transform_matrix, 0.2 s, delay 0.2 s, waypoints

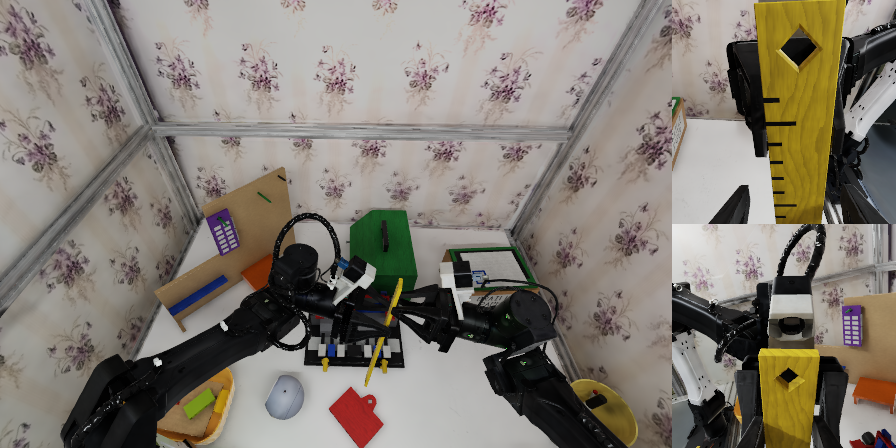R 238 -77 350, 18 98 9, 96 -15 -22, 25. L 234 -56 308, -22 -97 -9, -96 19 22, 56. Camera -55 17 851, 69 4 -72, 5 -100 -1
right matrix: 0.198 0.964 0.178 0.238 -0.129 -0.154 0.980 -0.077 0.972 -0.217 0.094 0.350; gripper: 0.025
left matrix: 0.193 -0.957 -0.215 0.234 -0.134 0.191 -0.972 -0.056 0.972 0.216 -0.091 0.308; gripper: 0.056

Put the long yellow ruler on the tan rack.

right matrix: 0.195 0.963 0.184 0.238 -0.138 -0.159 0.978 -0.077 0.971 -0.216 0.102 0.349; gripper: 0.000
left matrix: 0.190 -0.956 -0.223 0.233 -0.145 0.198 -0.970 -0.057 0.971 0.217 -0.101 0.309; gripper: 0.000
